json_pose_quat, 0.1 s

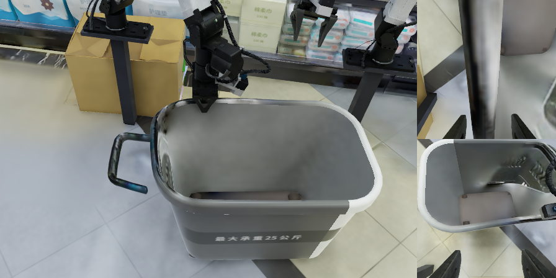R -105 -161 544, -75 8 -66, -3 99 15, 62. L -225 92 380, -8 -2 -100, -98 -16 8, 46. Camera -1044 0 1203, 64 6 -76, 14 -99 4
{"right": {"position": [-0.105, -0.161, 0.544], "rotation": [0.410, 0.045, -0.909, -0.063], "gripper": 0.062}, "left": {"position": [-0.225, 0.092, 0.380], "rotation": [0.034, 0.760, -0.648, -0.024], "gripper": 0.046}}

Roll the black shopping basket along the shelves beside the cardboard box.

{"right": {"position": [-0.115, -0.169, 0.534], "rotation": [0.347, 0.080, -0.932, -0.074]}, "left": {"position": [-0.225, 0.098, 0.366], "rotation": [0.026, 0.761, -0.648, -0.031], "gripper": 0.039}}
